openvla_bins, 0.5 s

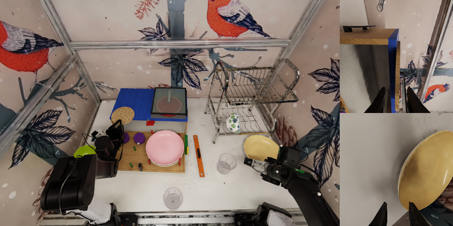R 455 266 724, 19 23 95, 35 -92 16, 28. L -256 57 782, 4 -72 69, 0 -69 -72, 30. Camera 797, -1 -64 -77

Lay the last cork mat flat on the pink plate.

128 128 128 128 128 128 80 128 128 128 128 128 128 57
